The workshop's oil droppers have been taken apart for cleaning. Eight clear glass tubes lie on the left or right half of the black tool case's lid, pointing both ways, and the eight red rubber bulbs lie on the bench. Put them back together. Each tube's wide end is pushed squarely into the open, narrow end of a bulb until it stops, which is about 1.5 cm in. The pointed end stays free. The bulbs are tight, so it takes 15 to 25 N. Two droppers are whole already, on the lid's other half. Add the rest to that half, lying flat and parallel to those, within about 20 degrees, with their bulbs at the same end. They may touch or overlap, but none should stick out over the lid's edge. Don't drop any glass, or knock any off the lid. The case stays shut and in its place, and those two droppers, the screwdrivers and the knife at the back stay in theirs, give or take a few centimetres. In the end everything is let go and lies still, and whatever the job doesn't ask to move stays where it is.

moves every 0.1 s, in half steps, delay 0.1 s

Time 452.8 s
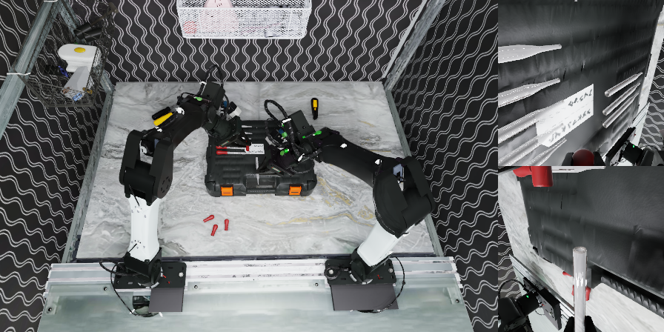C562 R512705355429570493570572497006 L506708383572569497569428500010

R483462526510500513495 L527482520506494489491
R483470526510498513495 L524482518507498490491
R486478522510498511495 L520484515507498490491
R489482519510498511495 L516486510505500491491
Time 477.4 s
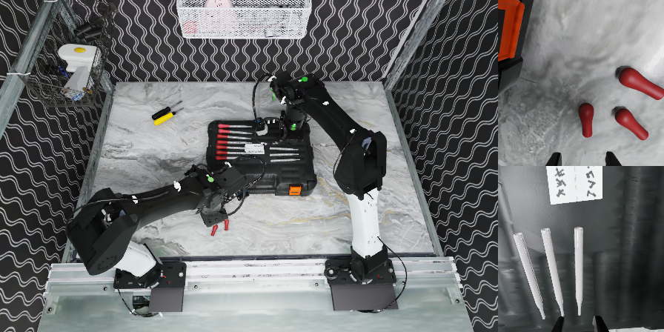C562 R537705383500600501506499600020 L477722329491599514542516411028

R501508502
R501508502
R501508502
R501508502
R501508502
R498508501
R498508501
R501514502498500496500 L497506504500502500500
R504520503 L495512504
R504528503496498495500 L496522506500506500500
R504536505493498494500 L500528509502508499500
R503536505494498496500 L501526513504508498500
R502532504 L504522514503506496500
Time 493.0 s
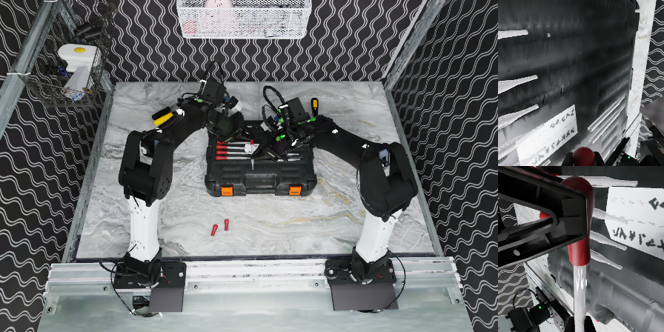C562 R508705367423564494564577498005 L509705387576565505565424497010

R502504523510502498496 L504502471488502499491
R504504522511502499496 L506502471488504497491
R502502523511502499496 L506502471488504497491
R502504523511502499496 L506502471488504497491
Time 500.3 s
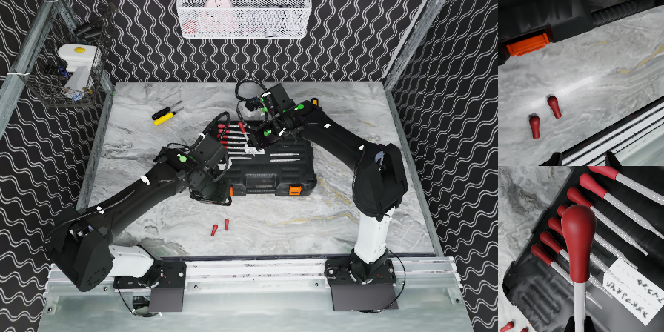C562 R505699376446583515572536559005 L489703329537593502590465472027

R503524441495466471496 L456526514544484541500
R502524439495466471496 L460528514543484540500
R500526438496464469496 L465540525544484537500
R502528437497460466496 L471552533545484534500
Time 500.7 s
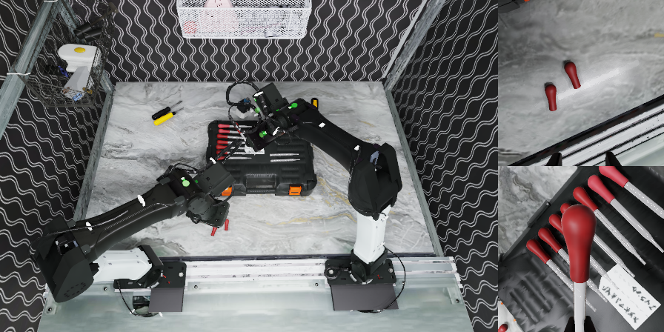C562 R504698376452586517568525569005 L484707318522597505592481466027

R504526438493466470496 L481544549543482526500
R507528439493464466496 L495542564542482520500
R509526438494460463496 L508542578544484515500
R504526438497456460496 L511544579541486512500
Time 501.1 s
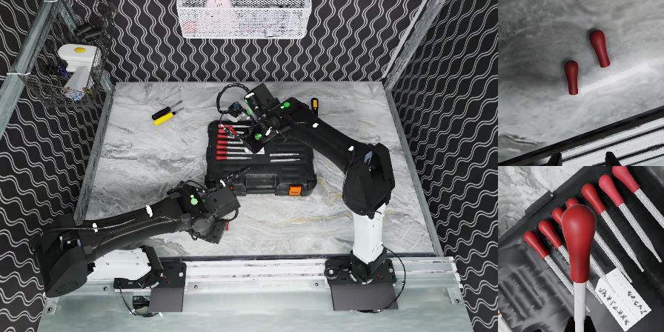C562 R503698376461590520560509580005 L478716311505599509593499464027

R504528434495452456496 L514538577541488507500
R506530433494452454496 L520516581540486501500
R510530436493452452496 L522504580539488497500
R514532436492452451496 L521496578538488496500
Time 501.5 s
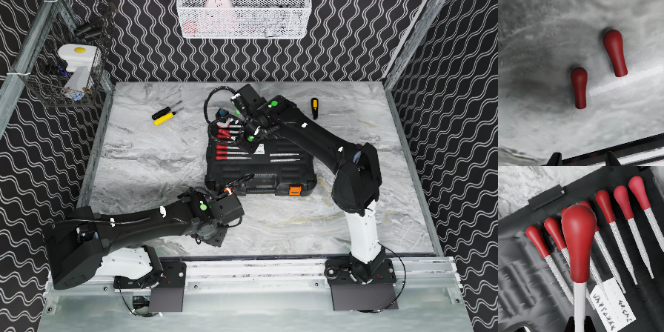C562 R500698376471593523544492589005 L477723312499599512593505464027

R516530435490452451496 L518494576536488496500
R515530433490450450496 L515494575535488499500
R515532433487450449496 L514494573535490499500
R515538433483458455496 L514494567532490498500
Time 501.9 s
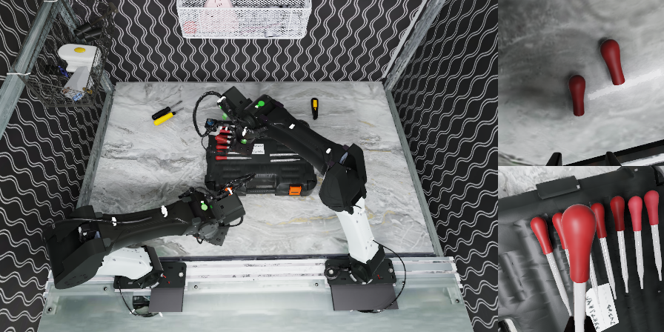C562 R498699376481595525526480594005 L478723313500599514594505465027

R519544432479468459496 L515490559530492497500
R523546432477476465496 L511490548525494497500
R523538436477482471496 L508490536520496500500
R521536437476486476496 L506490526513498500500
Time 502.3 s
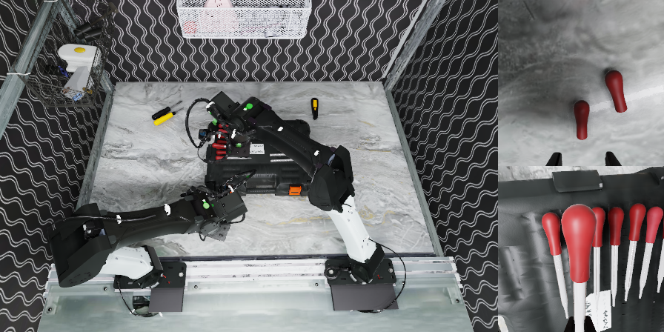C562 R496702375492596526508474596005 L479723319500597523595507469027

R520534440474490477496 L501494517509500500500
R520538440472492478496 L502494508
R519540438470492479496 L502496504
R522536434471492480496 L502496499
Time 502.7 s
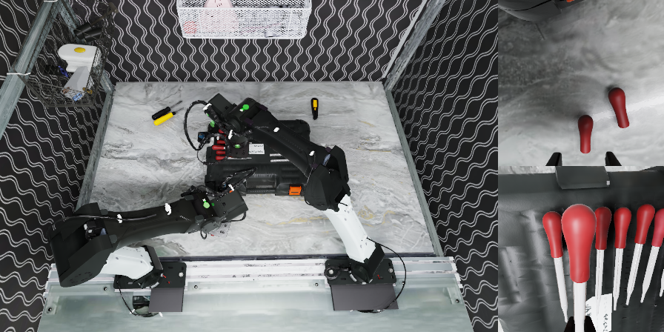C562 R496704375495597525506475597005 L480723321499596528595509470027

R521526437474492481496 L501496497
R521520437474492483496 L501498497
R519520438475494485496
R519522438475494485496
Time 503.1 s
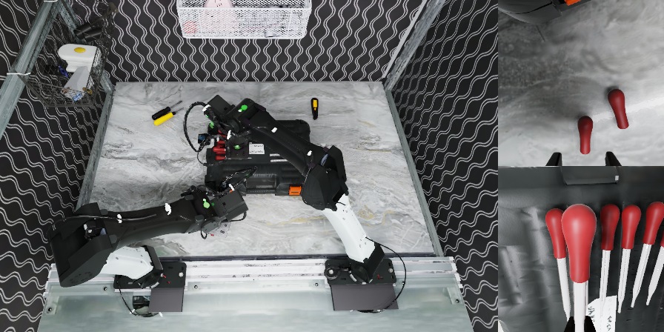C562 R496705375496597524505476597005 L480722322499596528595509470027

R519522438475494485496
R521522441477494484496
R522520452478496486496
R523518465483498488496
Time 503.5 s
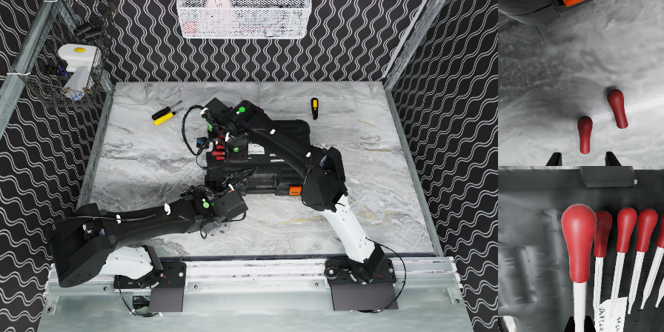C562 R496706371497598521502479598005 L480722322500596528595509470027

R521514479487500491496
R515506489493500494496
R509498496
R503496501
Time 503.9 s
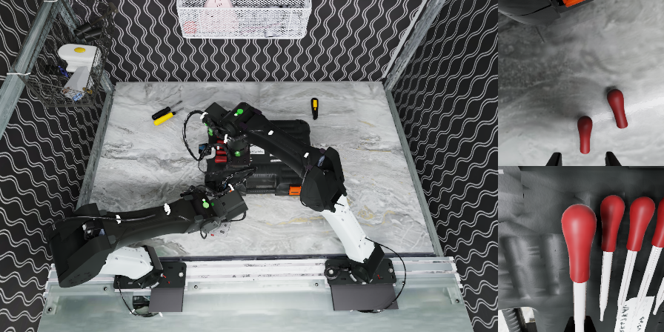C562 R498708367502599514501486599005 L480722322500596528595509470027

R502496504
R500496504
R500496504
R499496503
R499496503
R499496503
R499496503
R499496503
R499496503
R499506503
R499514503
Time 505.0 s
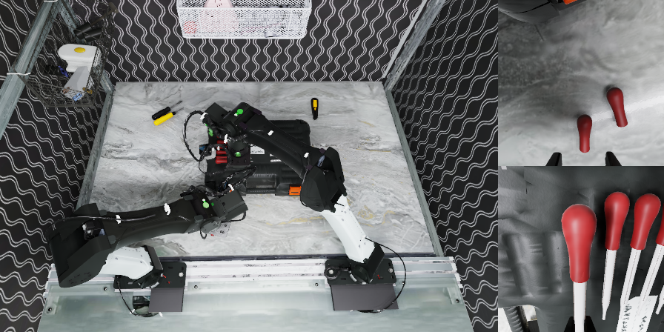C562 R499709367503599513500487599005 L480722321500596528595509470027

R499518503
R496512506
R492504511505500506496
R493498512505500506496
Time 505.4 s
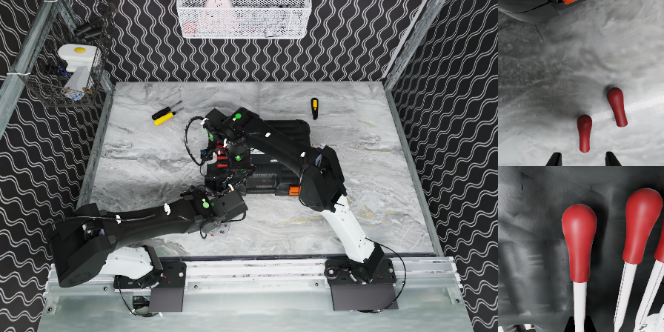C562 R500714366505599512500488599005 L480722321500596528595509470027

R492494515505500506496
R493496519504500505496
R494498520504502505496
R495500522504502505496
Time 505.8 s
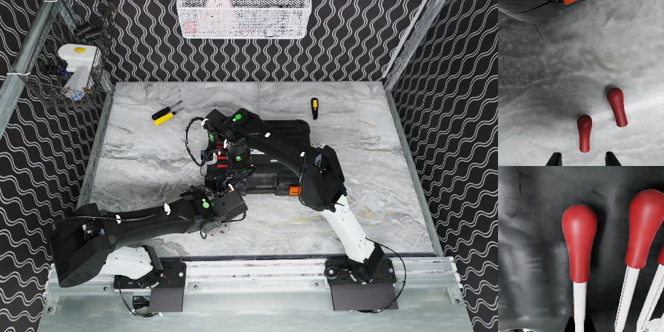C562 R500715366505599512499488599005 L480722321500596528595509470027

R494502520504502505496
R493504514
R493504508
R494504505
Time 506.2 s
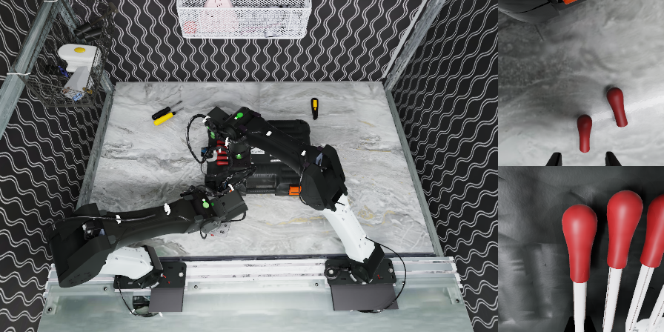C562 R499715368503599513500487599005 L480722321500596528595509470027

R495504504
R497504504
R497504504
R497504504
R499504503
R499504503
hold
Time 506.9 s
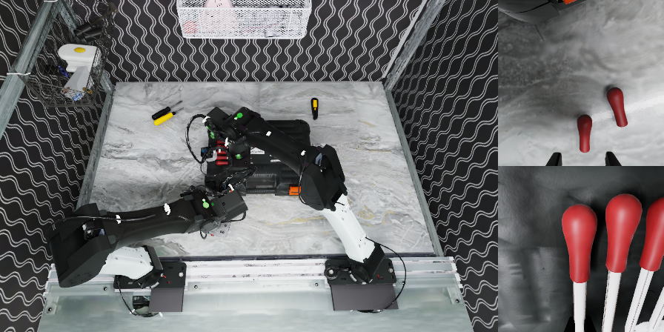C562 R499715369502599513500487599005 L480722321500596528595509470027

hold
R498500501500500500514
R498498501500500500509
R500496500500500500506
R502490499
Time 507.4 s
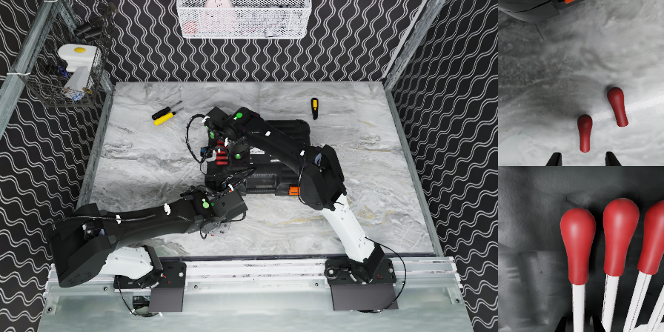C562 R498715369502599514500486599015 L480722321500596528595509470027

R503476496503500501500
R505464496
R521442492502500504500
R535418490
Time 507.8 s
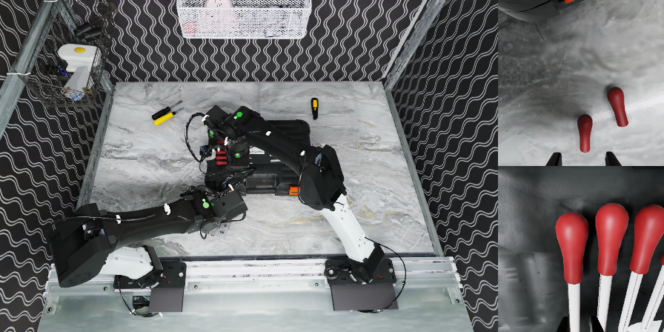C562 R498714370501599514500486599014 L480722321500596528595509470027

R564422494496498502507
R586424504495498503507
R594438507493496503500
R597460503490494502500
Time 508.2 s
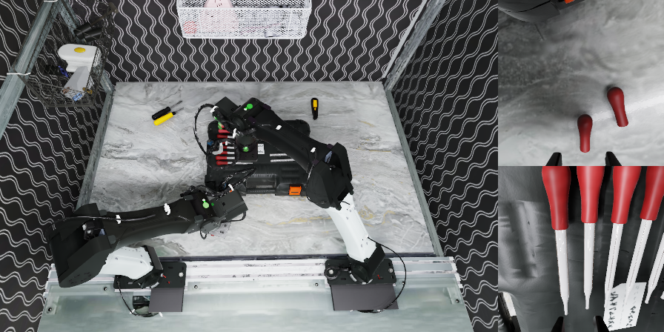C562 R506708372501599513501487599020 L480722321500596528595509470027

R590478500487492501500
R579484498487490501500
R569480501489490505500
R563478502490490507500
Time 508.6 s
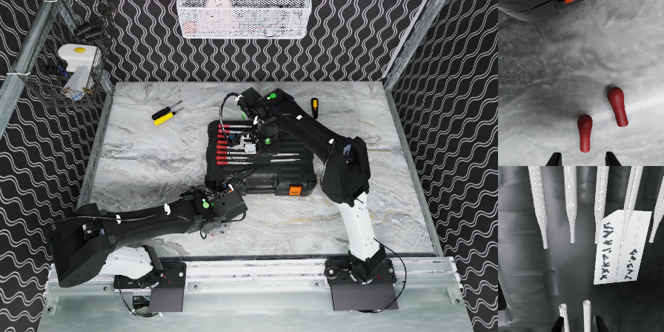C562 R521708375504600506500494600020 L480722321500596528595509470027

R556474498492492506500
R536472492494492505500
R529472486495492504500
R527474483494494505500
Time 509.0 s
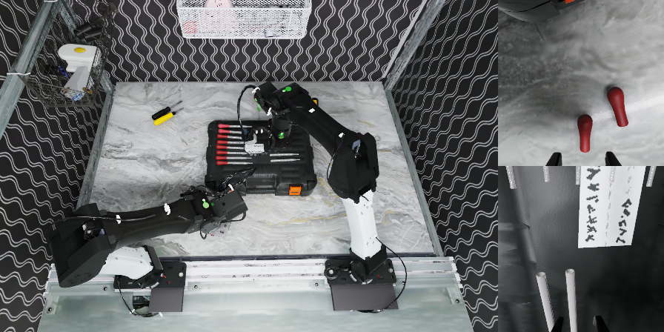C562 R530709379503600503499497600020 L480722321500596528595509470027

R529474482493496503500
R531474481493496503500
R529474482495498503500
R526474479495498503500
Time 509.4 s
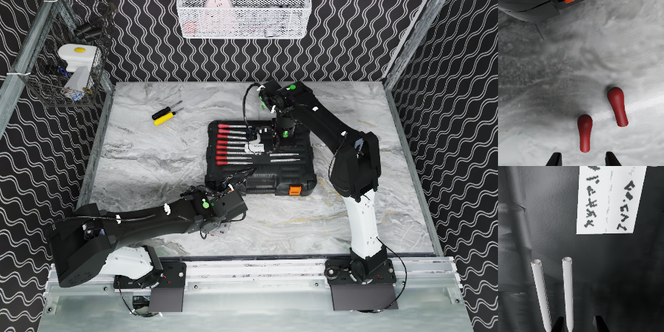C562 R533709380503600501497499600020 L480722321500596528595509470027

R523474478495498503500
R523472478495498503500
R520472477495498503500
R515472475
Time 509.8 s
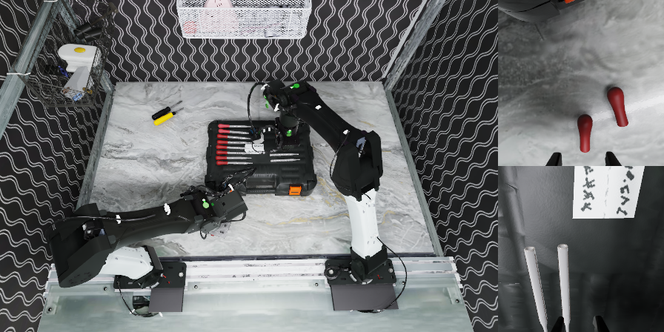C562 R535709380503600500496500600020 L480722321500596528595509470027

R510472475
R508472474
R508472474
R508474479
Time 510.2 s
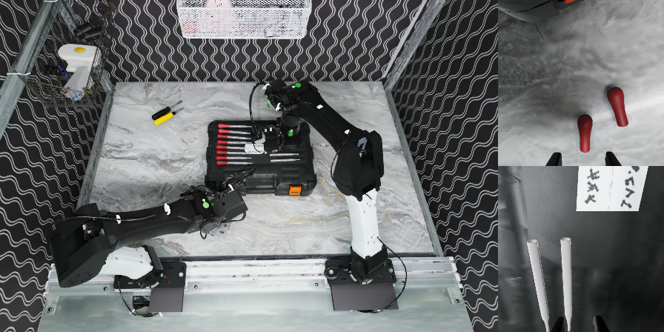C562 R536708379503600499496501600020 L480722321500596528595509470027

R505482487
R503496492
R501506497
R500506500
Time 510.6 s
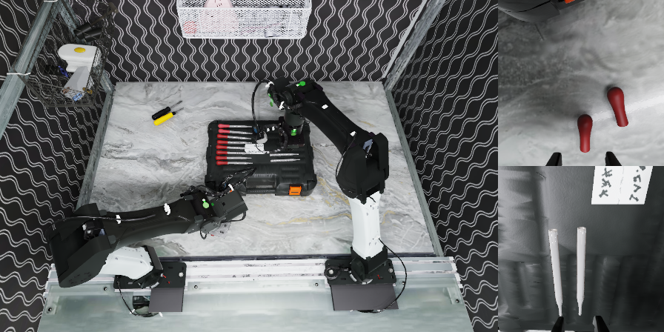C562 R537705377502600498495502600020 L480722321500596528595509470027

R499504503
R499504503
R499504503
R499504503
R499504503
R499504503
R499504503
R499504503
R499504503
hold
R500514504 L498512501
R503524507 L496526500
R503534507 L496536500
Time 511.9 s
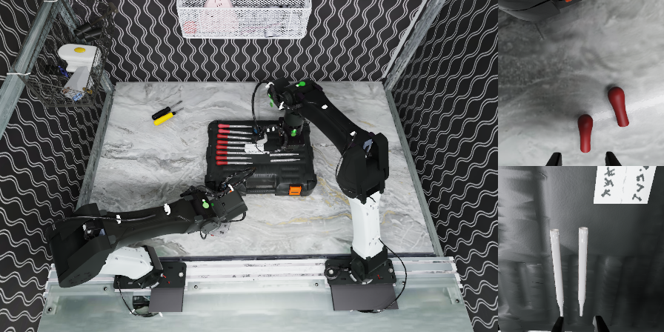C562 R537706377502600498496502600020 L479723321500596527595509470027

R501538506 L502538504500502500500
R499534507 L508534507
R496530506 L511532508
R496520506 L511522508
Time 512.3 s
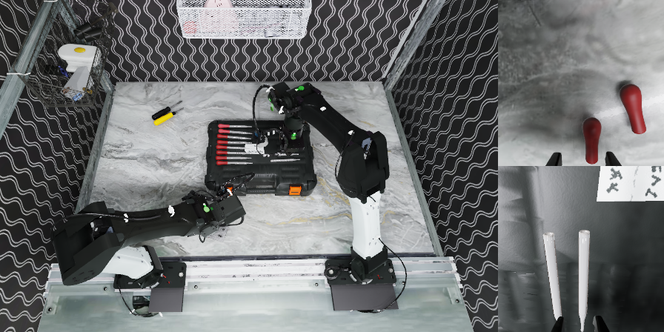C562 R538710377503600497496503600020 L478728320498596527595510469027

R496516506 L507518506
R496514506 L507518506
R497518504 L504522505
R499520503 L502524504
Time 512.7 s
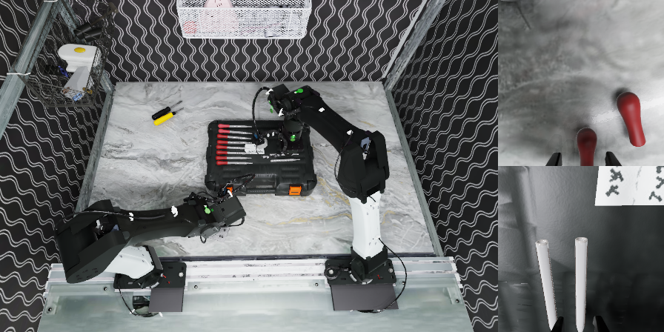C562 R538713377502600498496503600020 L479731321500596527595509469027

R499516503 L504518503
R497516504 L504518505
R497516504 L504518505
R499516503 L502516504
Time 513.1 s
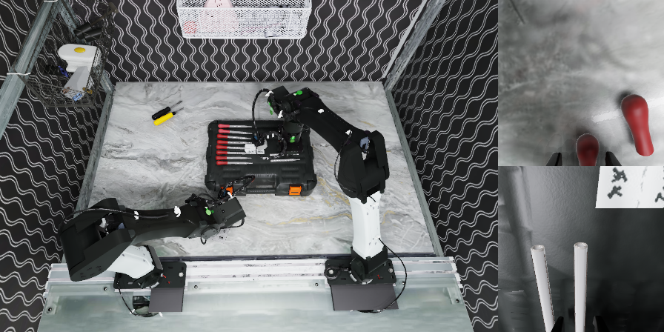C562 R538715377502600498496502600020 L478733321499596527595510469027

R499512503 L502512504
R499508503 L504506503
R499508503 L502506504
R501508502 L501506502
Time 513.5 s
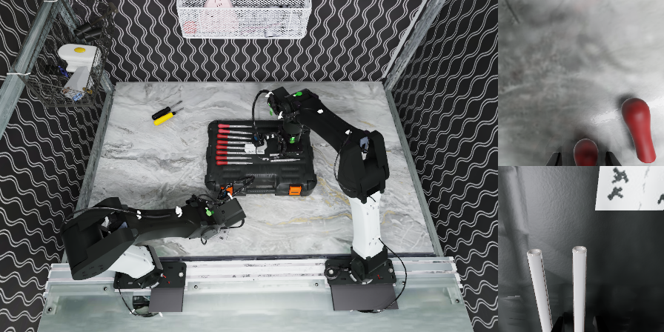C562 R537715378502600498496502600020 L479734321500596527595509469027

R500508500 L501506502
R500508500 L501506502
R500506500 L501504502
R500506500 L498504501
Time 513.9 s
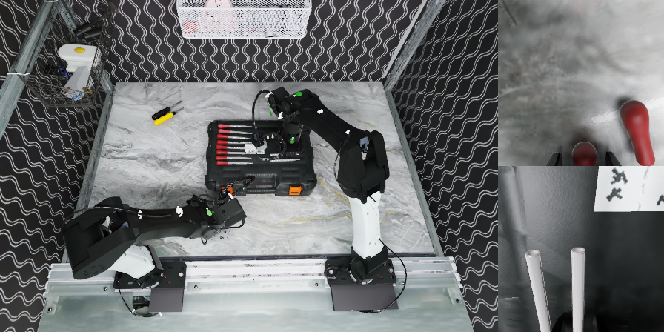C562 R537716378502600498496502600020 L479735321500596528594509468027

R500506500 L498504501
R500506500 L498504501
R500504500 L498504501
R500504500 L498504501
R500504500 L498504501
R500504500 L498504501
R500504500 L498504501
R500504500 L498504501
R500502500500502500493 L498502501498500501492
R500500500500502500493 L498500501498500501492
R501500497500502500491 L497500499498500501486
R502500495497502499494 L499500498500500500491
R502500495 L499500498500500500495
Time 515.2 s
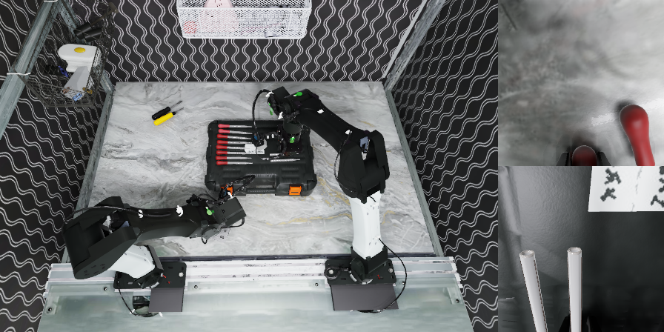C562 R537716378501600499496501600010 L479735322500596528595509469014

R502500495
R502500495497502499493 L499500498500500500488
R502500495497502499493 L499500498500500500488
R502500495497502499495 L499500498500500500491
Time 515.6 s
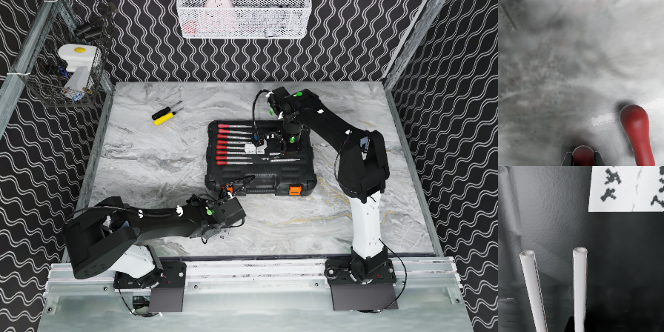C562 R537716378501600499496501600006 L479735322500596528595509469010

R502500495 L499500498500500500491
R502500495 L499500498500500500491
R502488495 L499482498
R502476495 L499464498
R502456495 L499430498499498494491
R502438495498504501496 L506400504500496487491
R498432496501510506496 L514388511501494478491
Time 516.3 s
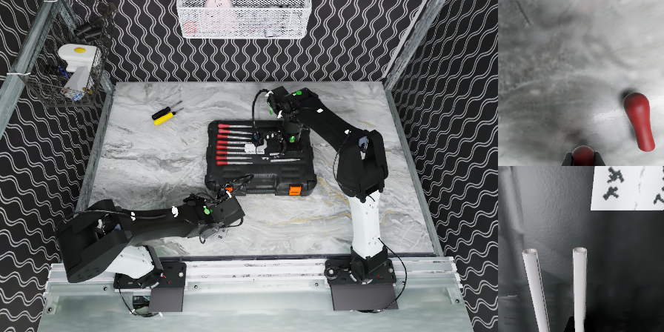C562 R538715378502600497496503600005 L478730321501596528595508469010

R495436494501518513496 L509394514500492476491
R493448490501520513496 L502416510495492480491
R490448487501526517496 L508426523494494478491
R482442486504532522496 L518428538496494473491
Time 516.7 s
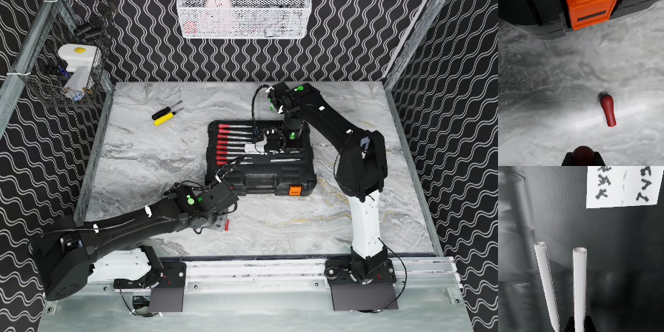C562 R537711377500600495503505600005 L480715324511595529597497474010

R483442488505528520496 L520444533498498477491
R479440488507530523496 L531448543500500471491
R473438490507534525496 L537452551500500467491
R472440487507540530496 L542452571500496462491
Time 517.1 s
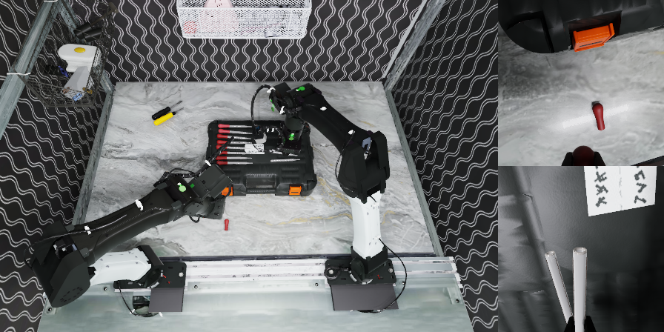C562 R536711375496600492514508599005 L480710328517595527597488479010

R468442488505542531496 L553456579503498459491
R464442490506544532496 L556460577505500458491
R463444495506544532496 L556460577506500457491
R463446495505544533496 L556456577506500457491
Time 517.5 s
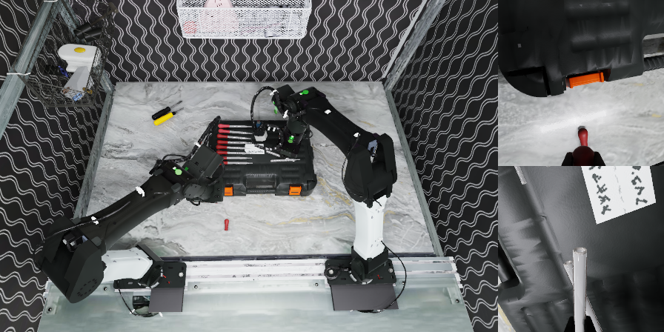C562 R533710371486599491532513594005 L482707338528592526596475487010

R463444497505544533496 L556452582506500457491
R462442498503542534496 L555452580506500457491
R462440498503542534496 L553454579507500459491
R462438498501542535496 L552454577507500459491
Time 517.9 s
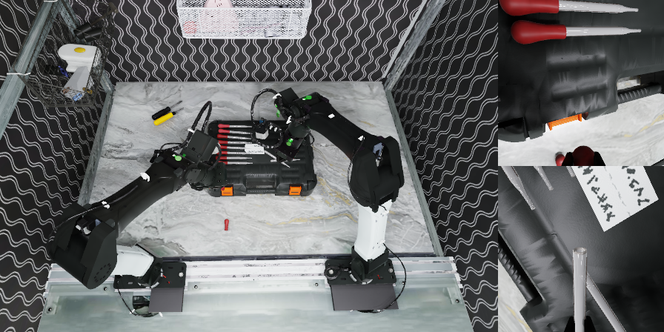C562 R530710368474596490551522583005 L487706349542587526590458492010

R463438495501542535496 L550454578507498459491
R463436495499542536496 L549454581507498459491
R463434495498542534496 L548456579506498462491
R462434498496540535496 L548456579506498462491
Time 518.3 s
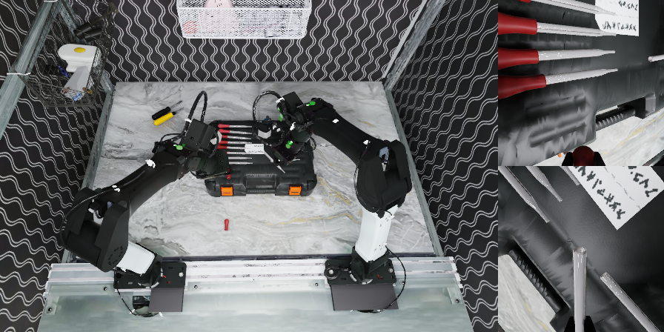C562 R527709364464593489564533569005 L491705358553581526584446496010

R462434498496540535496 L545458578506498462491
R461438496495538536496 L543460577507498463491
R461438496495538536496 L542460575508498465491
R460440499495536536496 L542458575506500466491
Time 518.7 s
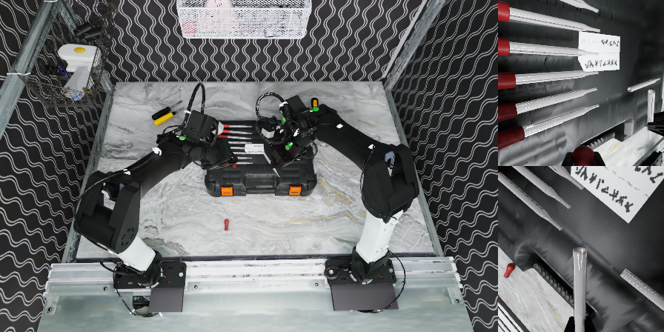C562 R524708361453588489573545551005 L495706367562574526576436500010

R459440502493536537496 L542458575506500466491
R458438504492536535496 L540460572507500468491
R456436505492534535496 L540464565508500470491
R453432504490534536496 L540466561508500474491
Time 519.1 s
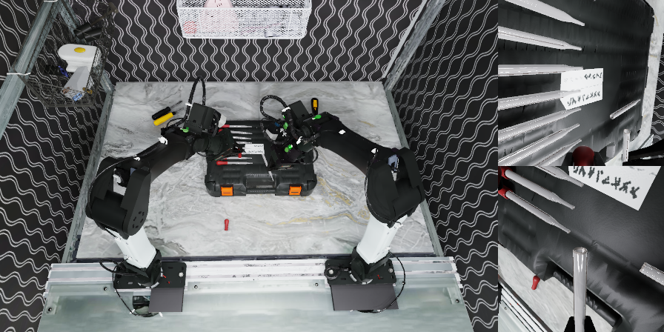C562 R521708359444582490577556531005 L499706376569567526569428504010

R453430502491532537496 L539468559509500476491
R449430500490530536496 L537468556510500478491
R447430500490530536496 L536472549508502479491
R446434508494526534496 L536476538509502481491
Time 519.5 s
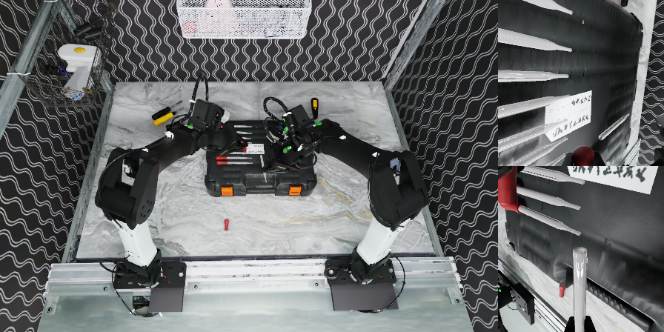C562 R516708357435575490575566509005 L503706382573563526564423506010

R449436513497522530496 L537476531509502482491
R459442526504514527496 L534480521510502484491
R468448535510506522496 L532482516509504487491
R476456533513502518496 L529486511508504489491
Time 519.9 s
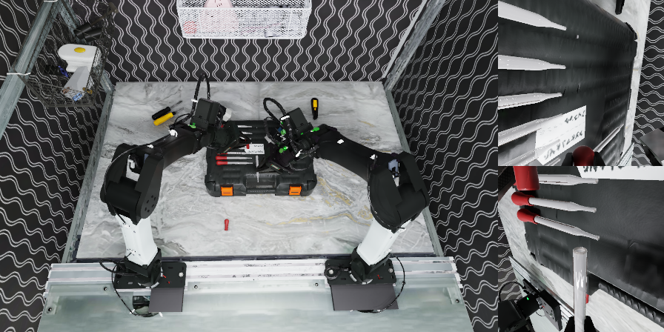C562 R512706357429570492570571495005 L506707385575560528561421507010

R481466531513500514496 L524488509507504492491
R482466528515500513496 L518488509507504492491
R482466528518500514496 L515488508506504493491
R484464527518500514496 L513490509506504493491
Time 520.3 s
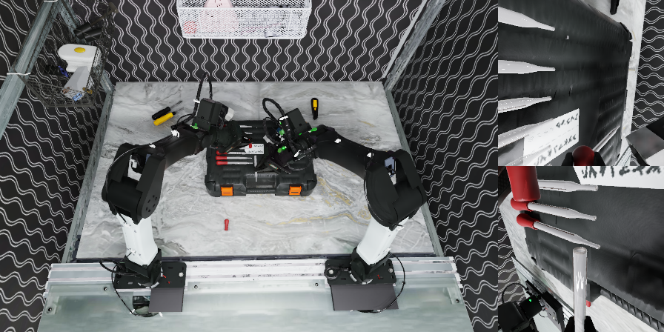C562 R511708358428569492569572494005 L507707385576559528560420505010

R484470527515498513496 L512490507506504493491
R487476524514498511496 L512490507506504493491
R488474521513498509496 L511488506506504493491
R488466521514498511496 L509490505505502496491
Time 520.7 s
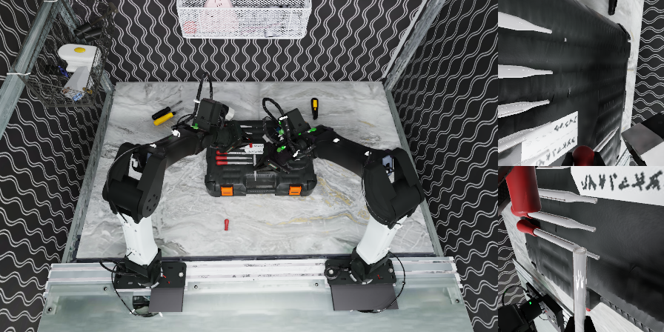C562 R510709359427568492569573494005 L508707386577557528559419504010

R487462519517498512496 L508492503
R487462519517498512496 L505494502
R487462519516498510496 L503496501
R488462517514498511496
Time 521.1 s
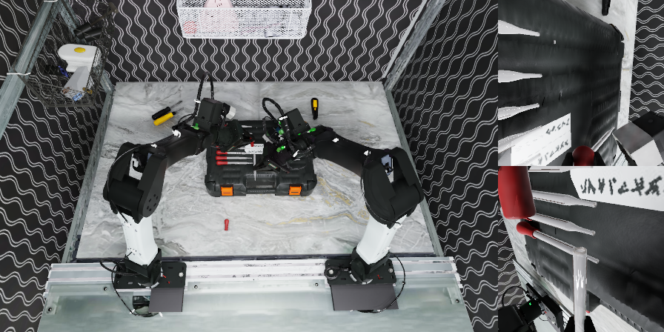C562 R510709360427568493568573495005 L509706386578556529557418503010

R492464515513498509496
R493466512512498507496
R494470511510500507496
R495472509509500505496
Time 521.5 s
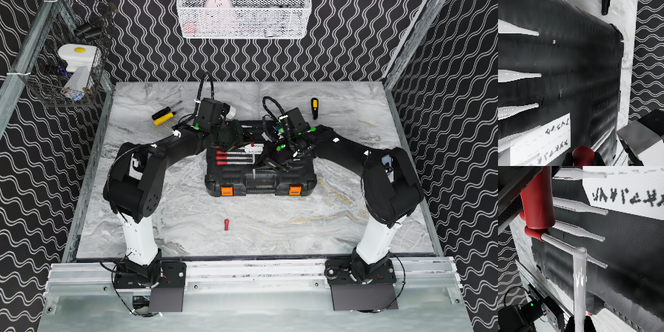C562 R509708361425566494566575497005 L509706386578556529557418503010

R498478505506500504496
R499486503
hold
hold
